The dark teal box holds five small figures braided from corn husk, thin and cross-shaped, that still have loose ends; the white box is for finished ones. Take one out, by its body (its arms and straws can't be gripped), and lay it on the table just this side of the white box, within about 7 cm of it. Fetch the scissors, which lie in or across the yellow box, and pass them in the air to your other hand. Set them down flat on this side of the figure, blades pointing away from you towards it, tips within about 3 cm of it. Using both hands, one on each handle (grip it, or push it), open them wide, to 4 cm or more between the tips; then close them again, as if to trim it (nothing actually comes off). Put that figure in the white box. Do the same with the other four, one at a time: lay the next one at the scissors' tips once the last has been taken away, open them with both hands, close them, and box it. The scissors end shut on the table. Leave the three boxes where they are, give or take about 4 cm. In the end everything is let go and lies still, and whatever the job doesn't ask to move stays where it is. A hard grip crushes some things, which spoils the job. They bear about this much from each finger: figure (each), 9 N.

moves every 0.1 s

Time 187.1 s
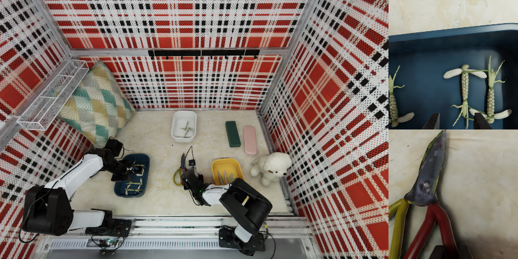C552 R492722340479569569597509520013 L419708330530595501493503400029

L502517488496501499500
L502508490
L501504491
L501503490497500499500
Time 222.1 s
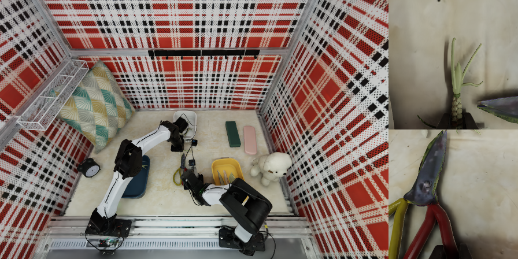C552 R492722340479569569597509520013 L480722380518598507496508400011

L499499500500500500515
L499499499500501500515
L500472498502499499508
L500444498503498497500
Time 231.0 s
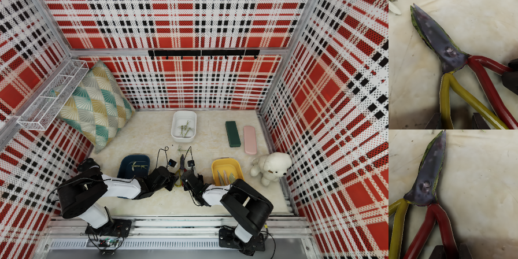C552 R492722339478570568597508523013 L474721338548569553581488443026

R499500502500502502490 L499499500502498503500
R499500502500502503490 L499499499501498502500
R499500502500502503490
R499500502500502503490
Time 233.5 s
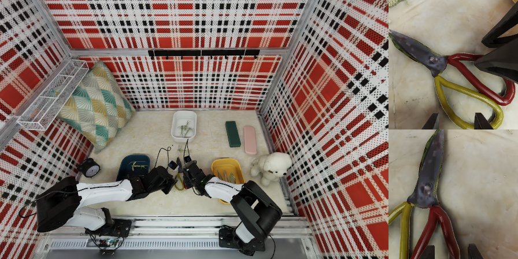C552 R492718340471582549587502549028 L473712330548574546574494433030

R476475546501437489500 L480485534511483503500
R479474548501437491500 L480485534511483503500
R483474545502443491500 L480485534511483503500
R489476542501449491500 L482486531511484503500
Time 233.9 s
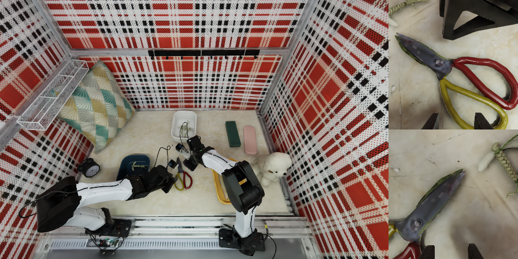C552 R488715356460589523550501586028 L472710333547573550576496435030

R492480536502455492500 L484488526509486503500
R495482534502460492500 L486492519508489503500
R496485533504466494500 L488496514506491503500
R496487536507471496500 L490498510504494503500
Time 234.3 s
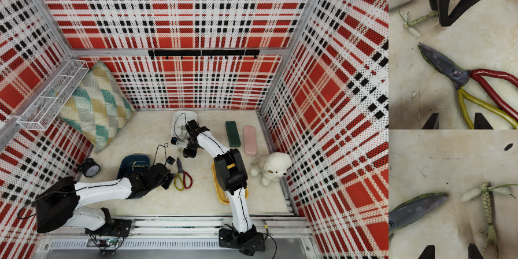C552 R486713369461592505517501599028 L470708337542571557581500441030

R493495533509483499500 L493499506503496502500
R490501531510493502500 L496500503502497501500
R492498522510498503500
R492491521510499503500
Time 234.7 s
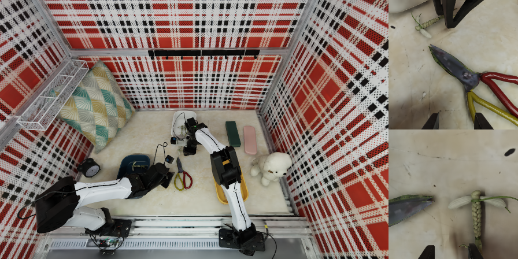C552 R485718372463593502509502600028 L468707339538570560583503444030

R492484521511499504500 L501501498
R492484521511499504500 L502501498
R492484521511499504500 L502501498
R492484521511499504500 L501501499
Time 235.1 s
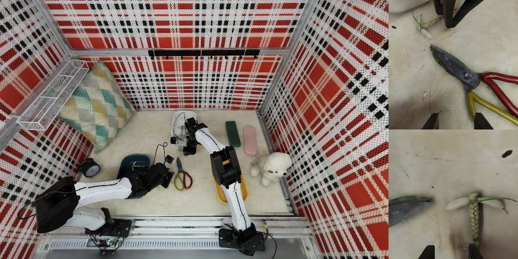C552 R485718373463593502509501600028 L468707339538570561583503445030

R493484519510499503500
R494486515508499503500
R497490510506499502500
R499495504 L501502499
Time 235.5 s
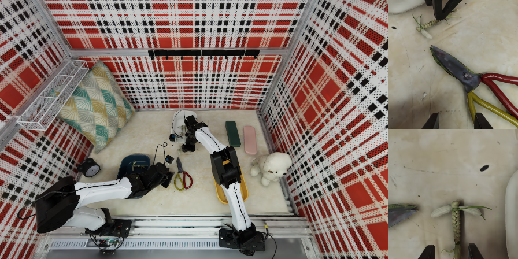C552 R483715378459591509507493599028 L469707339538570561583502445030

R501497501 L500502499
R502497499 L500502499
R502498498 L500502498
R502498498 L500502498
R502498498 L499502499
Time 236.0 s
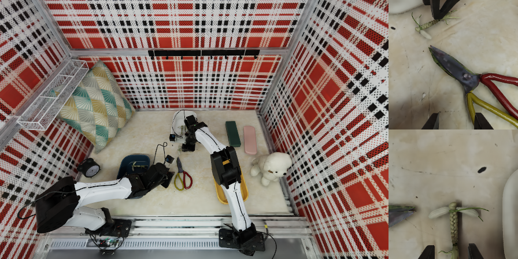C552 R483715378459591510507492599028 L469707339539569561583502444030

R502498498 L499502499
R502497499
R501497500
R501498501
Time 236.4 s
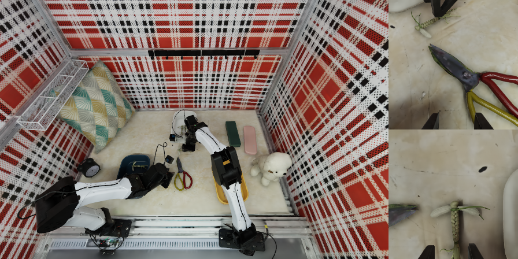C552 R483714378459591510507492599028 L469708339539570560583502444030

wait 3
R495506502500498499500
R489513503500495500500
R484519505500494500500
R483530505499494499500
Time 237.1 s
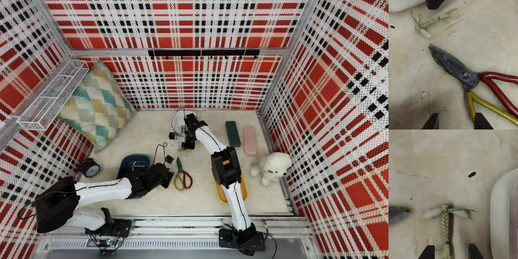C552 R482712381458590513505488599028 L469708339539570560583502444030

R485538500496496499500
R486538497496497499500
R488531497497498499500
R489526498498498500500
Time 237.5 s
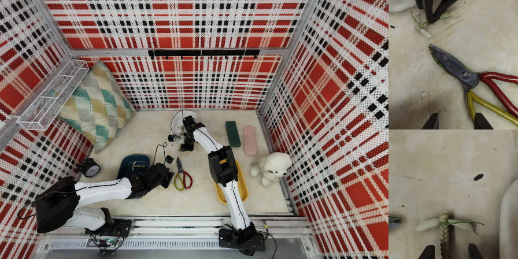C552 R480718381459591510504490599028 L469708339539570560583502444030

R491529495496498499500
R493535493495498498500
R494541490493498497500
R495544489492498497500
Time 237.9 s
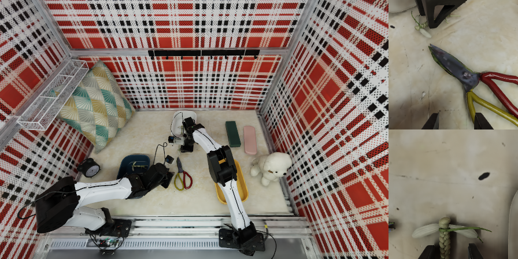C552 R480722381460591509503492600028 L469708339539570560583502444030

R495536490494498498486
R495532490494499498486
R495525492496499498487
R494517493497499499495
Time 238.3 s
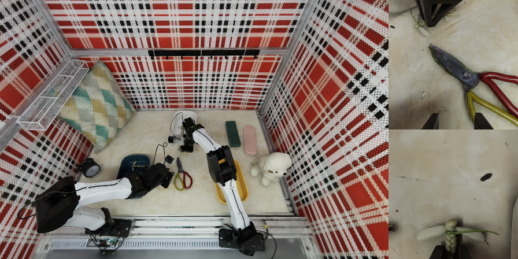C552 R480723381460591508503492600011 L469708339539570560583502444030

R495514493497498499500
R495510493498498499500 L500500500500501501500
R494481494499500501500 L489497493498512506488
R494451495501502503500 L479493487496524512488
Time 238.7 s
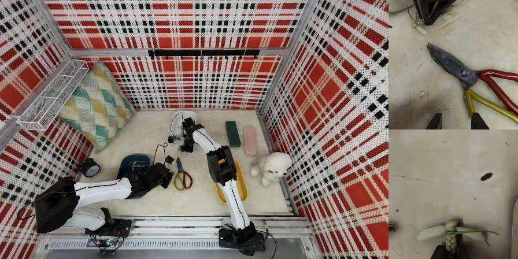C552 R480722380460591508503493600010 L467707338540571558580503440022

R492427509500519511500 L461485488496537518494
R489409526501535520500 L450480490496546521500
R493427540496547524500 L440484492495549524500
R498455549489553525500 L437486491493551525500
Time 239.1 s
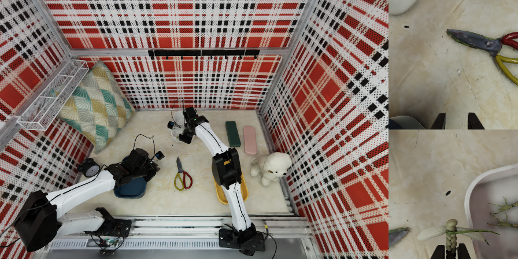C552 R478697387452584525534492594010 L449701343540580544557516419018

R500473561490554527500 L434493491491551526500
R498480567493555529500 L432497492489550526500
R492507566495555530500 L433506499490549526500
R488526566496555530500 L434510505493547526500
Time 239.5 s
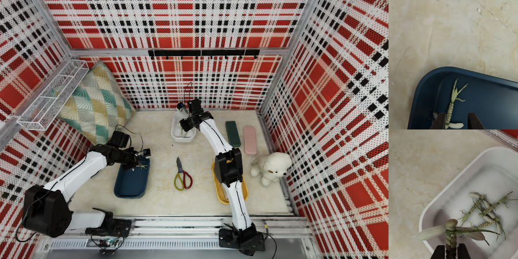C552 R481688405451572549577510563010 L426699349529592526519521404018

R484551560496553528500 L451523510497538521500
R480568553496550526500 L465534515501528517500
R478573537495540520500 L484534507499515509500
R479567526495531514500 L494529502497504503500
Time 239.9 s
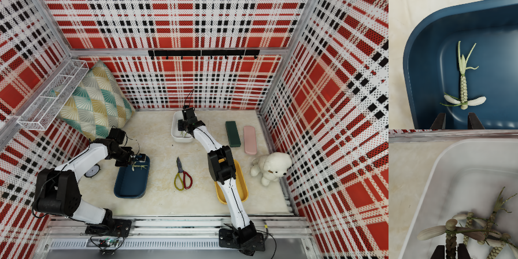C552 R477707417463568563593529523010 L415708353520596518492520402018

R483548516498518508500 L498517498497500500500
R485529512502508505500 L499509498497499499500
R487515508504502503500 L499505497497499499500
R487511507504500502500 L499504496496499499500
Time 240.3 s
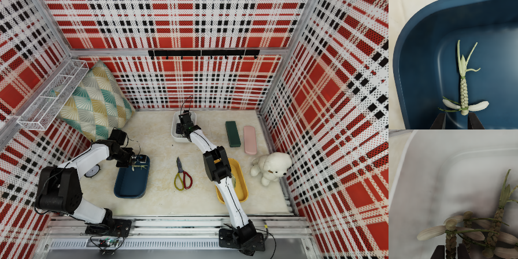C552 R476716419467569564594532513010 L415710354519596518492520402018

R488513505503500501500 L499504495496499499500
R488514504 L499503495496499499500
R489514503 L499503495496499499500
R489514503 L499502496497499499500
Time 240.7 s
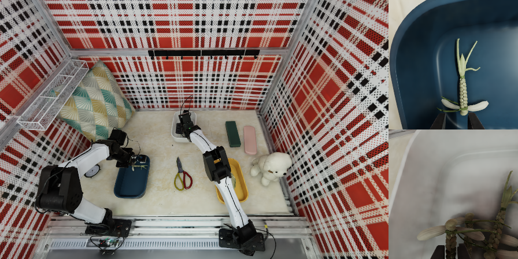C552 R475716419467569565594532514010 L415711354519597517492519402018

R490513503 L500501497
R490513503 L501500497
R491512502 L502499498
R494507502 L502499498
